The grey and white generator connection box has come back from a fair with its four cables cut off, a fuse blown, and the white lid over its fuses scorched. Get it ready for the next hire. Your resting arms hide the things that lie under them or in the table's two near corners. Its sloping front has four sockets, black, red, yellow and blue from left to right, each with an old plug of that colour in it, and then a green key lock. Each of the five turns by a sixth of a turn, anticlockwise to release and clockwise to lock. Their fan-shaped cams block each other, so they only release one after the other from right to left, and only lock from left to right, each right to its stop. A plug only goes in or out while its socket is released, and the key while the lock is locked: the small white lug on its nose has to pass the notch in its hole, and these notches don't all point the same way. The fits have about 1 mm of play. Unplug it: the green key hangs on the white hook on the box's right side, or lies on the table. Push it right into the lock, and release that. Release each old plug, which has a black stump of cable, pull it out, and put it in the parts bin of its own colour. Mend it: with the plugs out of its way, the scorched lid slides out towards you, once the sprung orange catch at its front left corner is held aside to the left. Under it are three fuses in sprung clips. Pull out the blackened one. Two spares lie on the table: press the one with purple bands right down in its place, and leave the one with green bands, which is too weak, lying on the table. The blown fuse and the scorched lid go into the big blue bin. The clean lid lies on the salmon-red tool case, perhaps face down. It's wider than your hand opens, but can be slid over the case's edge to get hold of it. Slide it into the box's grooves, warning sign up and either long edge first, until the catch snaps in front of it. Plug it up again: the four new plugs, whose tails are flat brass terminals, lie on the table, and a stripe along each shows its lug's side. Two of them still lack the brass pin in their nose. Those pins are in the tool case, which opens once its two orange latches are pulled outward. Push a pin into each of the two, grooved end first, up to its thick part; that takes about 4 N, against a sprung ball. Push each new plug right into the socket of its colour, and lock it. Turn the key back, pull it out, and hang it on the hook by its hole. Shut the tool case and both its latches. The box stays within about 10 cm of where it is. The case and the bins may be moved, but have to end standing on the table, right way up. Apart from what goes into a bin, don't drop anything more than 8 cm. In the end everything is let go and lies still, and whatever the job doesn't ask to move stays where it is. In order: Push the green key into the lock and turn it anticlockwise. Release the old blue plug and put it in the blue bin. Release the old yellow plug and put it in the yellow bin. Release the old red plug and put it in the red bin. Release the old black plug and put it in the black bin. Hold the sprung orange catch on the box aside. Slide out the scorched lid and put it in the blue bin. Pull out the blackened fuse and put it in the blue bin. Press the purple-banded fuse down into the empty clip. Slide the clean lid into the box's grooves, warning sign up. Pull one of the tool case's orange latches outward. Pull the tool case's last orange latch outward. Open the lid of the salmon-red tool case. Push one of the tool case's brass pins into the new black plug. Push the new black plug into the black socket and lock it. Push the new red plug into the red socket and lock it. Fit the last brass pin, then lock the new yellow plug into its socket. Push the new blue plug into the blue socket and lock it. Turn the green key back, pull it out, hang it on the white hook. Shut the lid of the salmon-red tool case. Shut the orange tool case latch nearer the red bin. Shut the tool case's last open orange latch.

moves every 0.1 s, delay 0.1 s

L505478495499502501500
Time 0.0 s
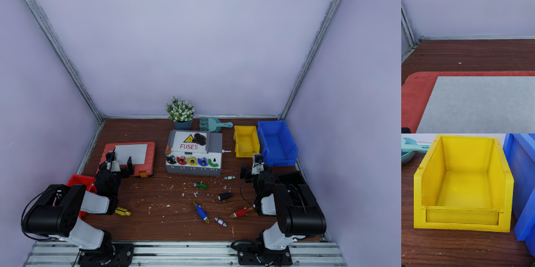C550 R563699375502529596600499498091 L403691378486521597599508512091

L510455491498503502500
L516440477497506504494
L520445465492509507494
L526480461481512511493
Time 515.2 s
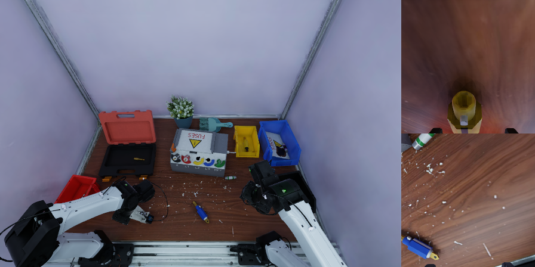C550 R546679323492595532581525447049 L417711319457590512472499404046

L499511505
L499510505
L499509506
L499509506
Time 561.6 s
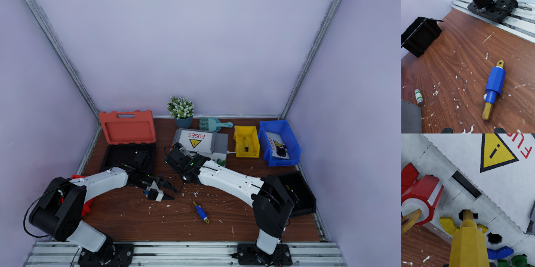C550 R495679365511569572579450536026 L475688329590535474458555428031

R502509504
R502509505
R501509505
R500509505
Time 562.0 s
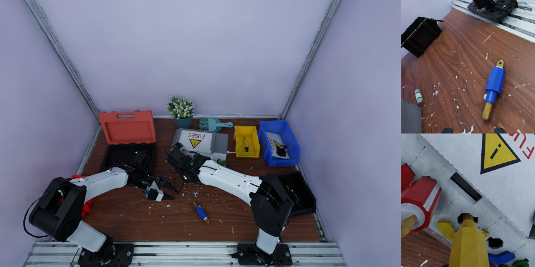C550 R495680366512569572579450536026 L475688329590535474458555428031

R500507503
R500505501
R500504500
R500504500
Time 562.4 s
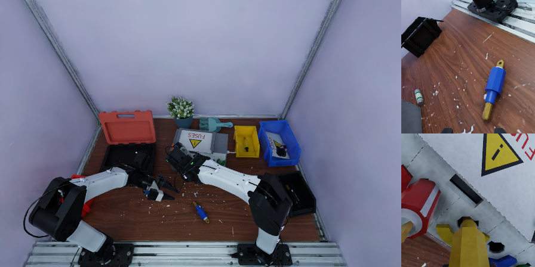C550 R496681367512569572579449536026 L475688329590535474458555428031

R500505501
R501505501
R501504501
R500504501
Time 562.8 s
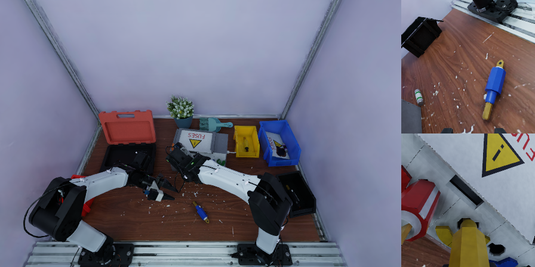C550 R496682368512569572578449536026 L475688329590535474458555428031

R500504501
R500504500
R500503500
R500503500
R500503500
R500503500
R500503500
R500503500
R500503500
R499505498498499500490
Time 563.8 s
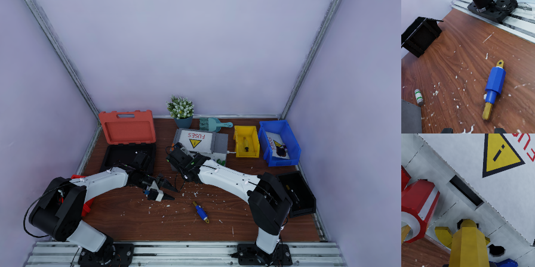C550 R496682368512568572578449536026 L475688329590535474458555428031

R499507496497498500490
R498508495497498499490
R498510493495498499490
R497512491494497499490
R497513490494497499490
R497513490494497499490
R498513490494497499490
R498515490493497499490
R498517490493497498490
R498517490493497498490
R498518491493497498490
R498516493494497499490
R499514496495498499490
R499514496495498499490
R499512498496498499490
R500511501497499500490
R499510501
R500500500500500500490
hold
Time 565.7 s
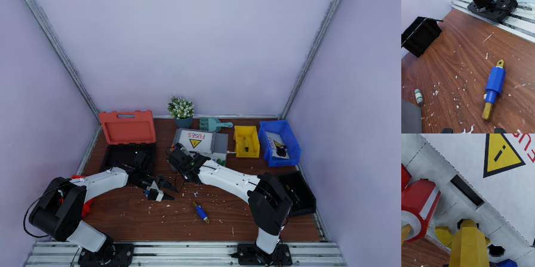C550 R496682368512568572577448537026 L475688329590535474458555428031

R500500499
hold
R500498497
R499496495
R498497494
R498498492499500501490
R499498493
R500498494
R499498494
R499498494
R499498494
R500498494
R499497495
R500496497
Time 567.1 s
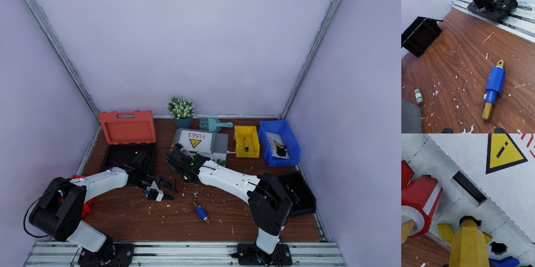C550 R496683367512569571577448537026 L475688329590535474458555428031

R500496499
R500495500
R500495500
R500495500
R500496500
R500496500
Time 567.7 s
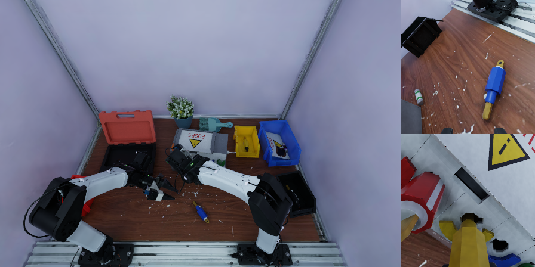C550 R496683366512569571577449537026 L475688329590535474458555428031

R499497500
R499498501
R499498501
R499498501
R499498501
R499498501
R499498501
R499499501
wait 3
R500500502
R500501505
R500501505
R500501504
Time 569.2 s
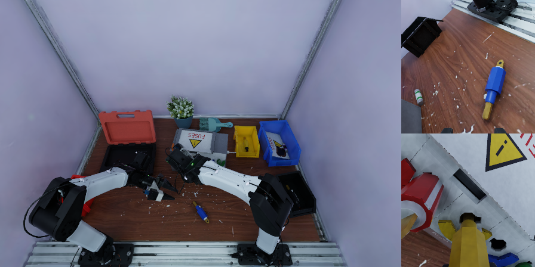C550 R496682366511569571578449537026 L475688329590535474458555428031

R499502503
R499502502
R500502503
R500503504
R500504504
R501505504
